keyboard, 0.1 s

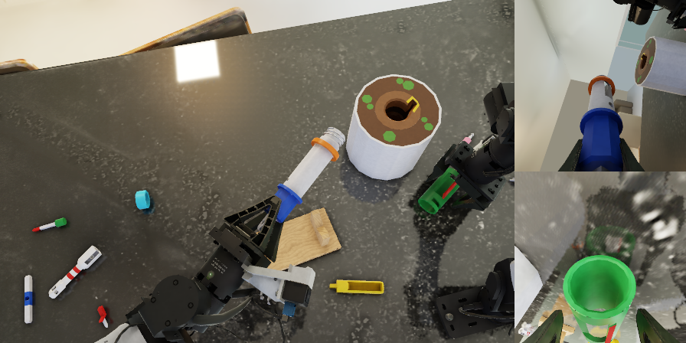R 289 811 287, -39 92 -9, 69 22 -69, 65. L -23 593 190, 64 -8 77, 21 98 -7, 30. Camera 844, -8 92 38, 100 8 0

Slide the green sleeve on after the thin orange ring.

R> a1 f2 L> x30
